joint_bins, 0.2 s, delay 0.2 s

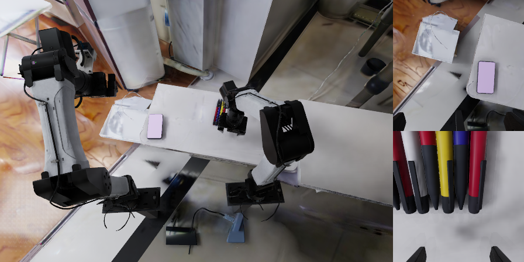R joints 14 92 52 -51 0 31, 247 -167 33, 0 0 -100, -28 -96 0, 60. L joints 12 77 97 -83 7 11, 280 269 304, 47 -2 -88, -1 -100 2, 95. Camera -159 -13 841, 46 -1 -89, -5 -100 -1

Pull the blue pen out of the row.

128 128 128 128 128 128 163 128 128 128 128 128 128 255
